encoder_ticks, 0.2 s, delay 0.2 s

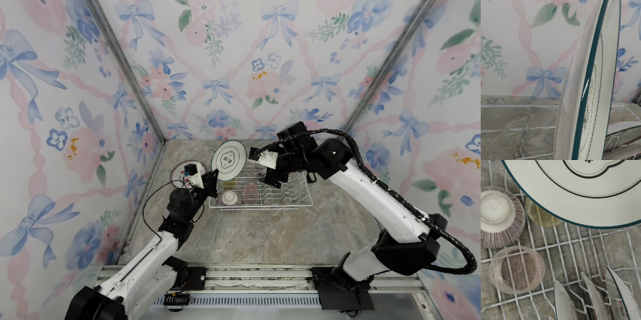R joints 42 95 107 -64 -5 -39, 303 -13 307, 40 49 -78, 92 -22 33, 93. L joints -19 55 22 34 7 -20, 322 171 255, 89 -45 1, -42 -83 36, 5. Camera -49 75 796, 62 0 -78, 0 -100 0
2525,3126,3271,1325,1991,1602,93,1832,2672,2297,2436,2133,1817,5

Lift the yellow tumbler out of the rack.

2585,3244,3121,1554,2063,1983,94,1974,2749,2299,2428,2059,1378,0
